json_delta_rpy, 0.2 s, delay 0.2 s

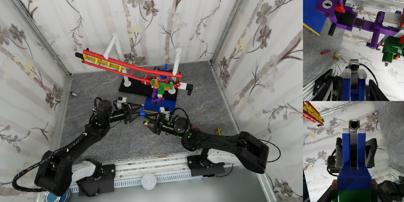R 192 4 233, 45 89 1, -23 13 -96, 51. L 256 36 218, 26 -94 -22, 24 -16 96, 54. Camera -129 -4 961, 50 -3 -86, -10 -99 -2

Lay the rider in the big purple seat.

{"right": {"grip": 0.37}, "left": {"position": {"x": 0.4, "y": 0.1, "z": -0.2}, "grip": 0.55}}
